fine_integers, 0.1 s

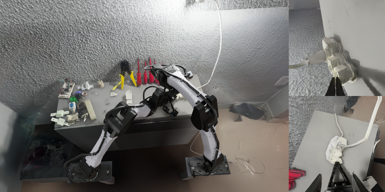R 409 -182 160, 28 -52 -81, -93 -36 -9, 45. L 420 -182 41, 44 -81 -39, -5 41 -91, 0. Camera -113 31 996, 50 -2 -87, -5 -100 -1
40923,-18191,16047,22378,-15904,8057,4501,42007,-18230,4111,-4059,23232,-14807,0

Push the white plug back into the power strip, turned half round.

40994,-18646,17815,22263,-15729,8892,4468,42476,-18334,7115,-4004,22667,-15135,0
